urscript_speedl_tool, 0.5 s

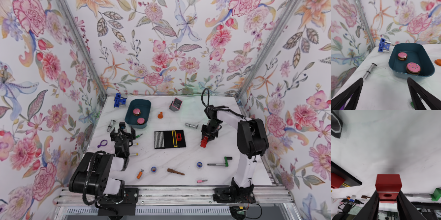R 266 830 434, -19 96 -21, 93 10 -36, 32. L -255 757 466, -26 19 95, 96 16 23, 94. Camera 882, 1 77 63, 100 -1 0

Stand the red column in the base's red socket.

speedl(in_tool([0.009, -0.059, -0.024, 0.39, 0.18, -0.54]), a=5) # right
rq_move(255) # right
speedl(in_tool([-0.027, 0.098, -0.032, -0.43, -0.43, -0.33]), a=5) # left
rq_move(0) # left
